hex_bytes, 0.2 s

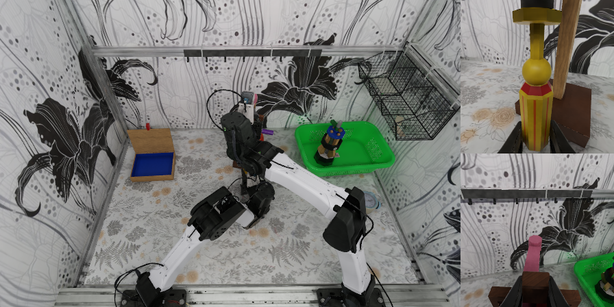R 58 538 605, 22 10 97, 97 1 -23, 25. L 64 862 604, -26 4 96, 97 -1 26, 24. Camera 919, 0 78 63, 100 0 0

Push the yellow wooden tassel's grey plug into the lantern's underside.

800800800800800800FFF803806802800800800FFF
